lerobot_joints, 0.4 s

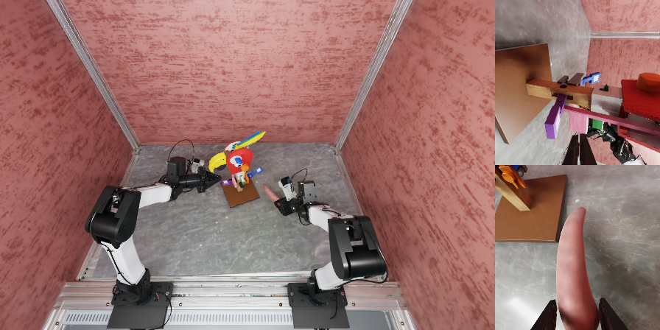R joints 5 88 36 1 -25 -10, 344 -204 65, 53 46 -71, 48 -85 -19, 35. L joints -13 107 58 20 50 -67, 414 66 145, 35 -88 -32, 11 -30 95, 0. Camera -124 -60 889, 64 0 -77, 0 -100 0
{"right_j1.pos": 4.9, "right_j2.pos": 87.6, "right_j3.pos": 36.3, "right_j4.pos": 0.6, "right_j5.pos": -25.4, "right_j6.pos": -9.9, "right_grip.pos": 39, "left_j1.pos": -13.0, "left_j2.pos": 107.3, "left_j3.pos": 57.6, "left_j4.pos": 20.4, "left_j5.pos": 50.2, "left_j6.pos": -66.6, "left_grip.pos": 0}

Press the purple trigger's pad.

{"right_j1.pos": 5.2, "right_j2.pos": 67.1, "right_j3.pos": 29.7, "right_j4.pos": -11.6, "right_j5.pos": -20.2, "right_j6.pos": -11.3, "right_grip.pos": 0, "left_j1.pos": -13.4, "left_j2.pos": 107.3, "left_j3.pos": 56.5, "left_j4.pos": 21.7, "left_j5.pos": 49.6, "left_j6.pos": -67.8, "left_grip.pos": 0}
